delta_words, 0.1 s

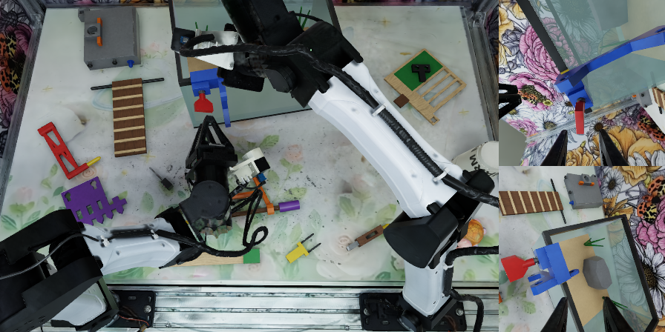R -47 558 406, -46 70 54, 19 -52 83, 35. L -88 659 319, -11 1 99, -45 89 -6, 31. Camera 844, -1 94 34, 100 2 0

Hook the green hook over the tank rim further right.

R right 0 tipaway 0 open 1 L left 2 up 1 near 3 ccw 1 tipright 1 open 1
